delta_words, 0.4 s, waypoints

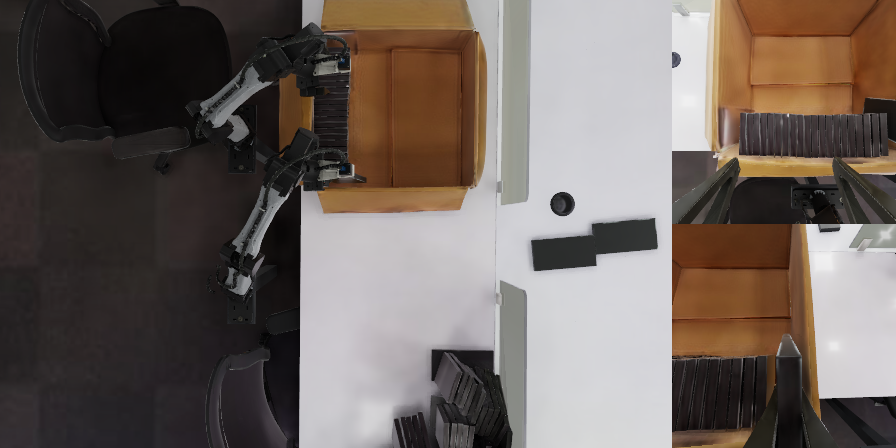R -66 1740 116, 60 80 -5, -1 -5 -100, 15. L -85 1675 371, 48 88 -1, -1 0 -100, 93. Camera 1991, -4 100 -1, 100 4 0

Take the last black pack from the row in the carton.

R left 9 down 64 tipaway 2 tipleft 17 close 15 L right 0 tipaway 0
